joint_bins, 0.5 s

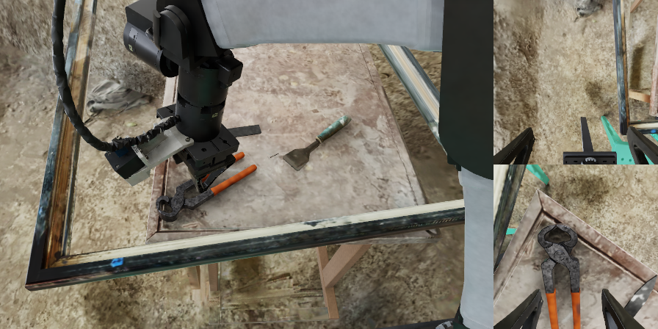R joints 44 120 94 -61 -10 -75, 270 -3 47, -10 16 -98, 87 50 -1, 59. L joints 12 78 98 -85 6 10, 274 354 294, 44 0 -90, 1 -100 1, 93. Camera -16 -19 468, 56 -13 -82, -13 -99 6

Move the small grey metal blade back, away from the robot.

80 159 170 134 100 149 164 128 128 128 128 128 128 255
